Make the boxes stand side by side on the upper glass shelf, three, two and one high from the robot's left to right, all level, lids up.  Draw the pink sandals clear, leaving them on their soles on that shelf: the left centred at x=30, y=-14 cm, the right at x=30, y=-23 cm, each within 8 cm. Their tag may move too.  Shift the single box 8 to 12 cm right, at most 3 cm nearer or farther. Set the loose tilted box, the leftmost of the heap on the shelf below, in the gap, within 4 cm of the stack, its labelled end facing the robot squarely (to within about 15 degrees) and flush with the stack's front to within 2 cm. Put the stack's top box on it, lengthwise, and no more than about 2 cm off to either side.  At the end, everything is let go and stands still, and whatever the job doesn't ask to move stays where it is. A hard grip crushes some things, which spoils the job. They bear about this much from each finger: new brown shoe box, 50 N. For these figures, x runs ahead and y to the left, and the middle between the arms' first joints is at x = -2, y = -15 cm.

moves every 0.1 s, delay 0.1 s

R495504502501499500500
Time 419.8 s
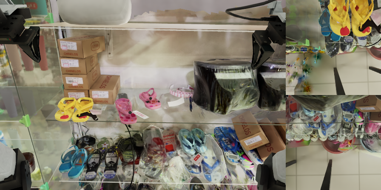C523 R581526362500588547600499501098 L424524361500588548600500501098

R489508505502499500500
R475519512505498501500
R464526515509498502500
R455533516510500503500
R452538517509502503500
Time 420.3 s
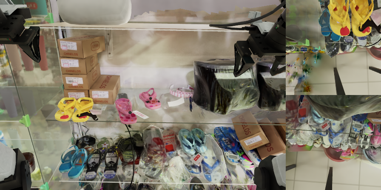C523 R571533368495584553599499512098 L424524361500588548600500501098

R453540519509504503500
R456541520509505503500
R457540523509505503500
R457539524510505502500
R457536529509504501500
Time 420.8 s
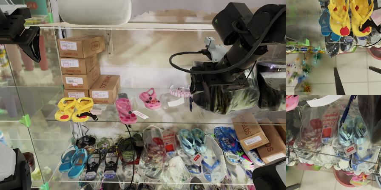C523 R546549378485574566598501521098 L424524361500588548600500501098

R458537533507503500500
R459531539506501499495
R458527542505499499495
R459519547504498499493
R458512552503497499495
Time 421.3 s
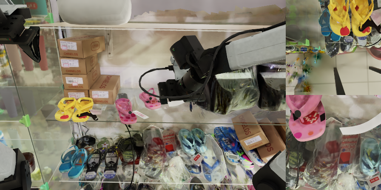C523 R526565395484568572597500523093 L424524361500588548600500501098

R457496557505496501493
R457489558505495502495
R466487545504495502500
R476488535504496502500
R487487522504497502500
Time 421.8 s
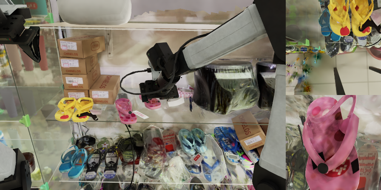C523 R511570413481568571596498527085 L424524361500588548600500501098

R492487515504498502500
R495487510503499502500
R495488510503499502500
R495488510503499502500
R496489509503499502500
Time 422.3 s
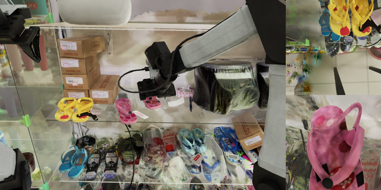C523 R510570416480567571596498528085 L424524361500588548600500501098

R497491507503500502500
R498495505
R499497503
hold
hold
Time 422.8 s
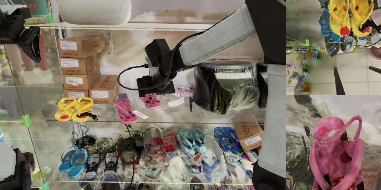C523 R509567418479565573596499529085 L424524361500588548600500501098

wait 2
R498504506497500499500
R496508512494501498500
R493523522488502496500
R491534528484502496500
R492536524487502497500
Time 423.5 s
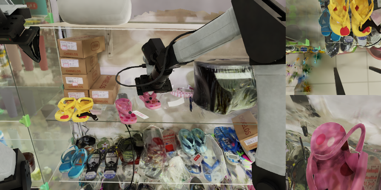C523 R507571424482571568596497528085 L424524361500588548600500501098

R494530515491501499500
R497516504495501500500
R498506499497501501500
R501504497497501501495
R501504496497501500495
